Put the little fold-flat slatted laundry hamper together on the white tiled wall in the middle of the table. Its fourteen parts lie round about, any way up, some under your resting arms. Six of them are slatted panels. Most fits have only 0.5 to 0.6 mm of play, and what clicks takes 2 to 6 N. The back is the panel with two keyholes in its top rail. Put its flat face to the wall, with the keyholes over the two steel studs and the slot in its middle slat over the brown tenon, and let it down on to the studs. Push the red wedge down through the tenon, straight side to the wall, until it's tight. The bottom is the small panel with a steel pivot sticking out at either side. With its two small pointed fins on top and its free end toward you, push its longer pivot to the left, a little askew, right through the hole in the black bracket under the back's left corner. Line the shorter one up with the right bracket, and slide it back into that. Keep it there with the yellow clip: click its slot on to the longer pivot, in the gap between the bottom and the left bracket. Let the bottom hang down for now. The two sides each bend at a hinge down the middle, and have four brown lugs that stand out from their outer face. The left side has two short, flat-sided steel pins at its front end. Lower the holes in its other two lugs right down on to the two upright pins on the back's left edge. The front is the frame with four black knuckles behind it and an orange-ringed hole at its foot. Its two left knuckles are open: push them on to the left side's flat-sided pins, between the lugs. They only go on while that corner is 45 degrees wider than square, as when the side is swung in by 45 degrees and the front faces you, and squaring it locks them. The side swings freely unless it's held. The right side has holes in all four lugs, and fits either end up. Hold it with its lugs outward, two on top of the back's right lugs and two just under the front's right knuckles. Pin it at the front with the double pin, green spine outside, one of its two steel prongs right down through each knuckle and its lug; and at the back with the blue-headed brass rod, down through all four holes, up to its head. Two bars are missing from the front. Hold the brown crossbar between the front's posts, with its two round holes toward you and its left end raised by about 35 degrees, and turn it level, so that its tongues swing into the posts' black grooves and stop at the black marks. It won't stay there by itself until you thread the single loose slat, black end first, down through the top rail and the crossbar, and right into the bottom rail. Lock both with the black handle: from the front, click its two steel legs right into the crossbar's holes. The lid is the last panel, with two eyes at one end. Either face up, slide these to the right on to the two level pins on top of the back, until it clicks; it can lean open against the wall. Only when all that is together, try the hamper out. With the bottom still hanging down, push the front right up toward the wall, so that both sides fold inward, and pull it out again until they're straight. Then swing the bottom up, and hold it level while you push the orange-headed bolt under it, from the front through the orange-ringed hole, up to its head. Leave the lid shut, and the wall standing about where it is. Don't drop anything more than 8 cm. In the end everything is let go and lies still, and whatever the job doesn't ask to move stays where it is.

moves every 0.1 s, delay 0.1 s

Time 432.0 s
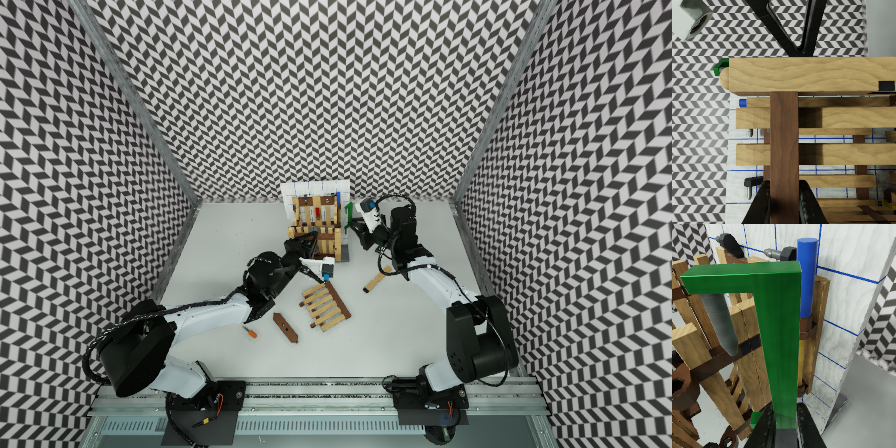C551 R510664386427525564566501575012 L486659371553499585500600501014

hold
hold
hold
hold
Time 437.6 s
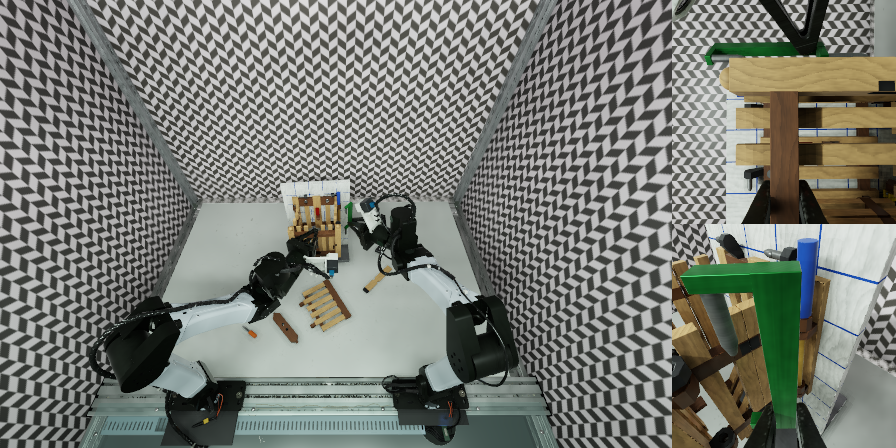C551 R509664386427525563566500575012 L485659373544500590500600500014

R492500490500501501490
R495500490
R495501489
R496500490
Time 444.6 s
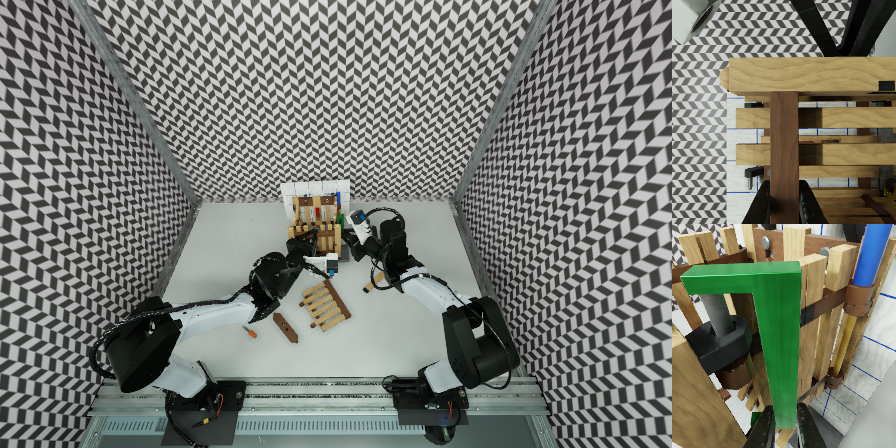C551 R504670380427526563565502576013 L485659373543499590500600501014

R501505500
R501505500
R501504500
R500504500
R501503500
R501503500
R501502500
R500502500
R500502500
R501502500
R501502501
R501502500
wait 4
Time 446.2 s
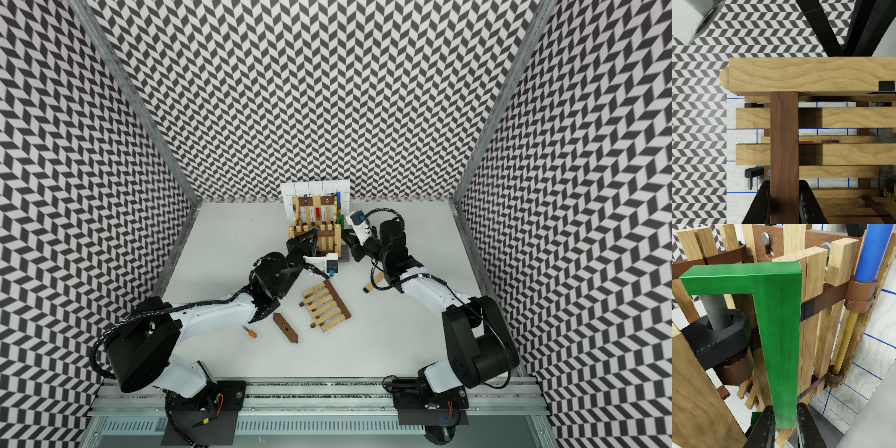C551 R504670380427526563565502576013 L485659373543499590500600501014

R499504500
R498506499
R498506500
R499508500
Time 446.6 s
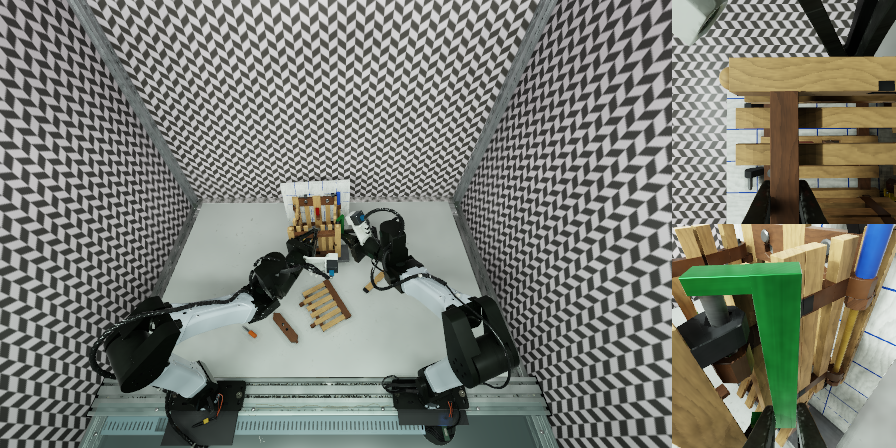C551 R504671380427527563566502575013 L485659373544499590500600501014

R499510500
R499504500
hold
hold
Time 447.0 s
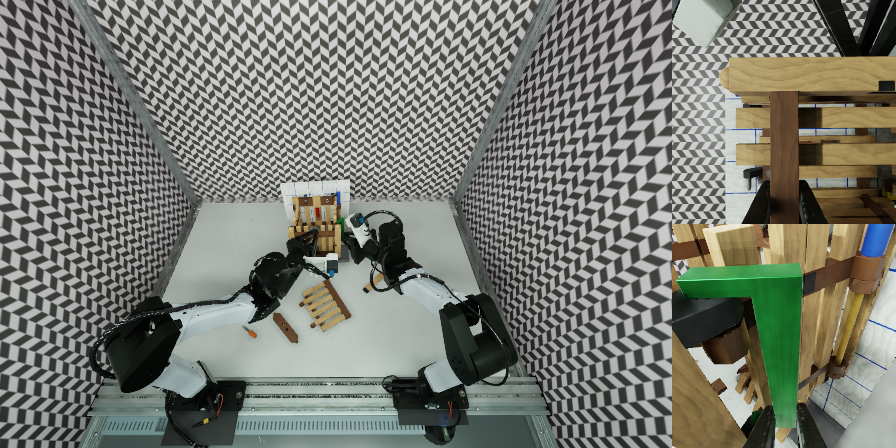C551 R504673380427527563566502575013 L485659373544500590499600500014

hold
hold
hold
hold
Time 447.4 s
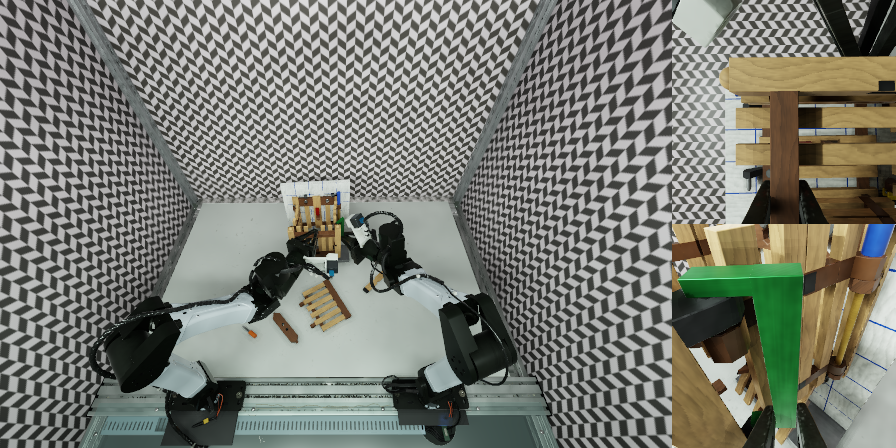C551 R504674380427526563566502575013 L485659373544500590499600500014

hold
hold
hold
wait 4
R501499500500500500524
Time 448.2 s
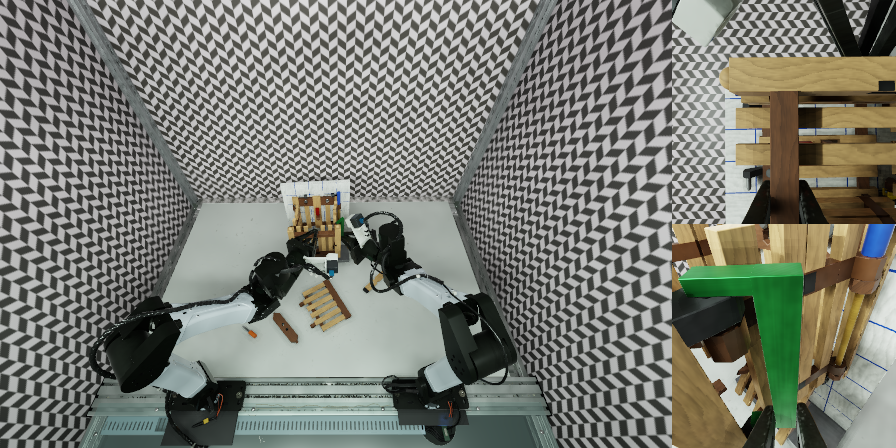C551 R504674380427526563566502575013 L485659373543500590499600500014

R502498501501500501524
R501498500500499501514
R500498498
R503496494
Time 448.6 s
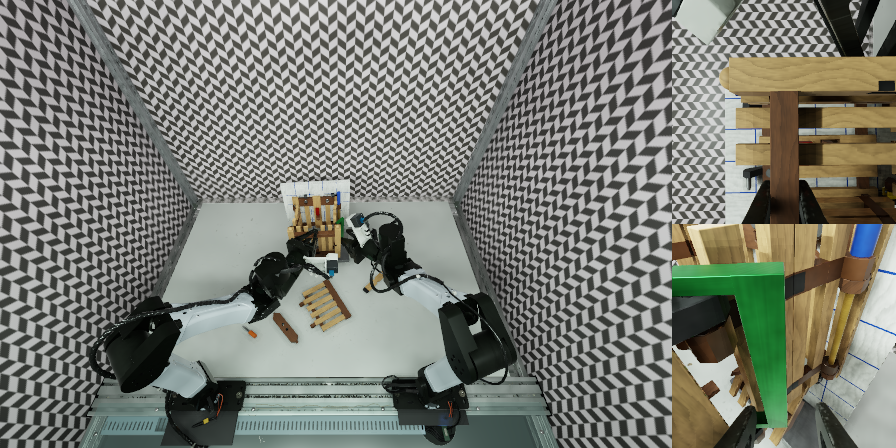C551 R505674381429526565568501574035 L485659373543500590499600500014

R506495491
R509494486
R511493484499497501500
R510488485501497501500
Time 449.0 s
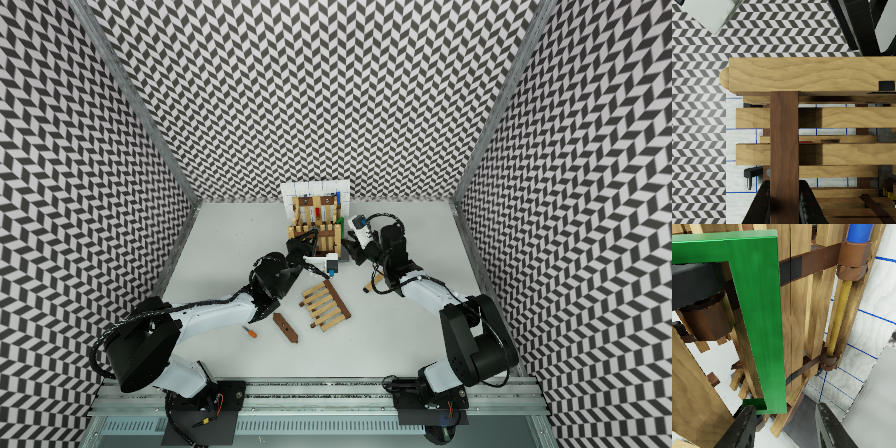C551 R507678379430531565569504573035 L485658373543498590501600501014

R506476487505496502500 L500502500
R503471490507495503500 L500502500
R502471491507495503500 L500502500
R503474491507495503500 L500502500
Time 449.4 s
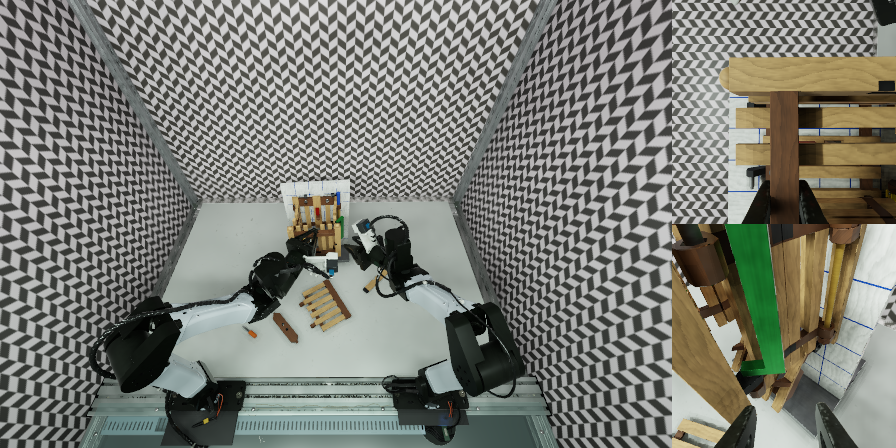C551 R510677377430532564569504572035 L485658373543498590501600501014

R503474490507495503500 L500502500
R503473489507495503500 L500502500
R501473491507495503500 L500502500
R499474493508495503500 L501502500
